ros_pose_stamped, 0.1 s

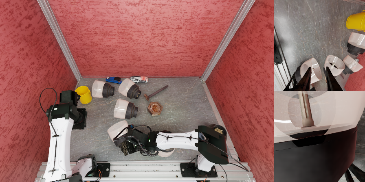R 115 96 52, 12 51 -85, 40 -81 -42, 94. L 198 339 225, 30 5 -95, 95 6 30, 31. Camera -116 59 882, 62 -1 -78, 0 -100 1
right_pose: {position: {x: 0.1149, y: 0.0959, z: 0.0521}, orientation: {x: -0.945, y: -0.184, z: -0.111, w: 0.246}}
right_gripper: {position: 0.0944}
left_pose: {position: {x: 0.1980, y: 0.3392, z: 0.2248}, orientation: {x: 0.676, y: 0.721, z: 0.122, w: 0.091}}
left_gripper: {position: 0.0314}

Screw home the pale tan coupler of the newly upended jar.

right_pose: {position: {x: 0.1179, y: 0.1052, z: 0.0538}, orientation: {x: -0.936, y: -0.213, z: -0.149, w: 0.239}}
right_gripper: {position: 0.0942}
left_gripper: {position: 0.0310}
